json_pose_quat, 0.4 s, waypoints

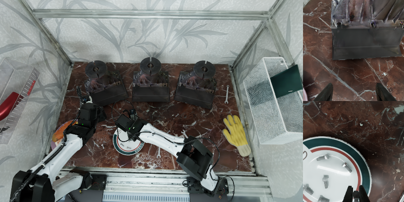R 253 54 64, 26 6 -96, 28 -96 1, 10. L 348 281 117, 71 15 -69, 30 -95 11, 61. Camera 28 -32 927, 43 2 -90, 3 -100 -1
{"right": {"position": [0.253, 0.054, 0.064], "rotation": [0.013, -0.980, -0.143, -0.137], "gripper": 0.010}, "left": {"position": [0.348, 0.281, 0.117], "rotation": [0.010, -0.905, -0.164, -0.393], "gripper": 0.061}}

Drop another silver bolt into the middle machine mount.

{"right": {"position": [0.325, 0.045, 0.119], "rotation": [0.067, -0.942, -0.150, -0.293], "gripper": 0.000}, "left": {"position": [0.290, 0.251, 0.107], "rotation": [0.027, -0.925, -0.262, -0.275], "gripper": 0.040}}
